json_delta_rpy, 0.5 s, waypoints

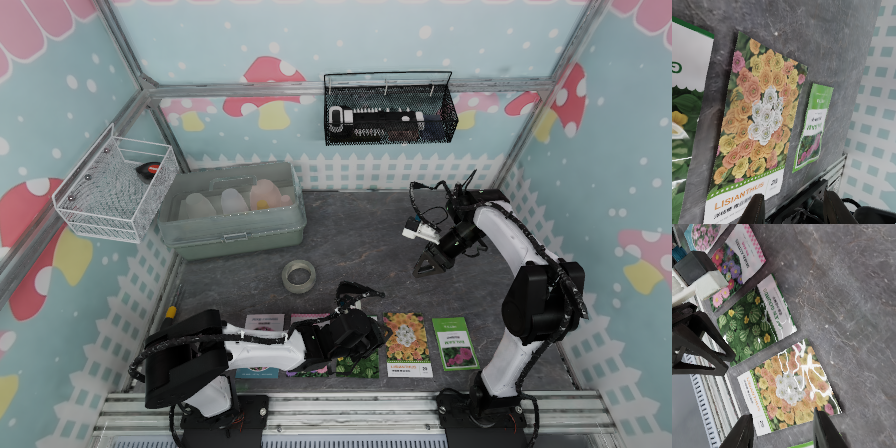R 288 -172 183, -22 62 -75, 74 -40 -54, 33. L 154 -79 90, 31 -75 -59, 22 -55 81, 32. Camera -119 43 881, 63 0 -78, 0 -100 0

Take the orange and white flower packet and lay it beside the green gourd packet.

{"right": {"position": {"x": 0.0, "y": 0.2, "z": 0.3}, "rotation": {"roll": 0.0, "pitch": 0.1, "yaw": -0.1}}, "left": {"position": {"x": -9.8, "y": 20.1, "z": 6.4}, "rotation": {"roll": 1.9, "pitch": 1.3, "yaw": -0.5}, "grip": 0.35}}
